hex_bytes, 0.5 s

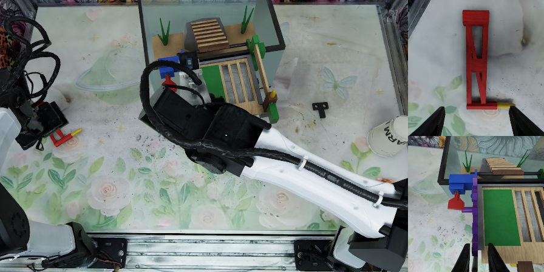R -30 584 285, -12 69 71, 99 0 16, 22. L -420 781 308, -16 96 23, 81 -1 59, 76. Camera 844, -1 94 34, 100 2 0

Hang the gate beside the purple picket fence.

800800800800800800C517EA7FF9568167D481F5DA
